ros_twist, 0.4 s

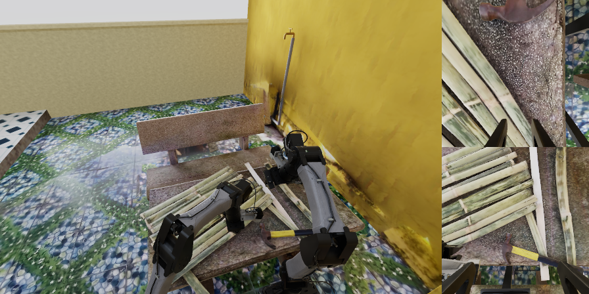R 271 -305 309, 47 -1 -88, -2 -100 0, 92. L 236 -129 116, 1 -17 -98, -99 16 -3, 29. Camera -226 77 901, 78 -23 -59, -29 -96 0

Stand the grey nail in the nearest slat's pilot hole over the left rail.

right_twist: {linear: {x: 0.000, y: 0.000, z: 0.000}, angular: {x: 0.00, y: 0.00, z: 0.00}}
right_gripper: {position: 0.092}
left_twist: {linear: {x: -0.021, y: -0.081, z: -0.071}, angular: {x: 0.04, y: 0.02, z: -0.31}}
left_gripper: {position: 0.022}
